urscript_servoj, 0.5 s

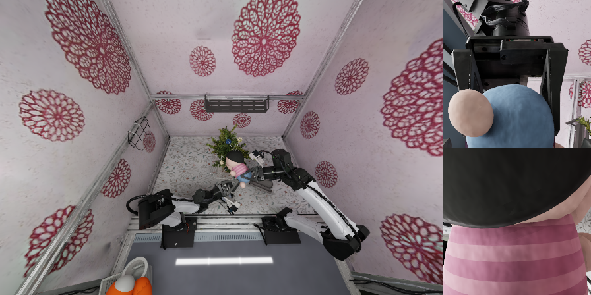R joints 29 58 65 -43 -54 36, 151 -60 334, 3 94 -35, 43 -33 -84, 68. L joints -65 80 19 87 4 105, 134 -25 306, 30 -84 45, 43 -30 -85, 89. Camera -132 61 892, 64 -1 -77, -1 -100 1
servoj([0.5145, 1.0135, 1.1333, -0.7434, -0.9384, 0.6207]) # right
rq_move(60) # right
servoj([-1.1385, 1.3966, 0.3333, 1.5203, 0.0678, 1.8255]) # left
rq_move(1) # left

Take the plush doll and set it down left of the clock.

rq_move(88) # right
servoj([-1.1427, 1.4150, 0.3864, 1.4935, 0.0690, 1.8278]) # left
rq_move(3) # left
